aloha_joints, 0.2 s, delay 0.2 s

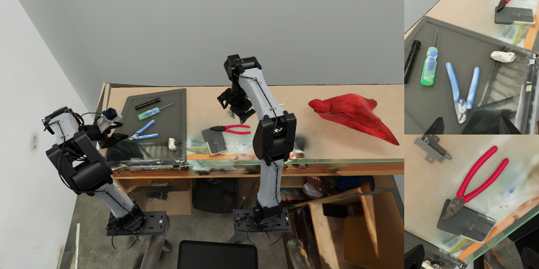R joints 14 117 114 -88 0 64, 372 -139 155, -2 1 -100, -77 -64 1, 94. L joints 37 100 72 -71 54 106, 309 289 144, 41 -70 -58, -89 -46 -6, 54. Camera -159 13 937, 49 -3 -87, -2 -100 2
[0.640, 1.744, 1.262, -1.246, 0.942, 1.841, 0.57, 0.240, 2.040, 1.989, -1.535, -0.005, 1.109, 0.99]

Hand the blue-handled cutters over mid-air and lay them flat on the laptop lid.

[0.642, 1.740, 1.262, -1.253, 0.942, 1.843, 0.58, 0.241, 2.050, 1.989, -1.535, -0.004, 1.110, 1.00]
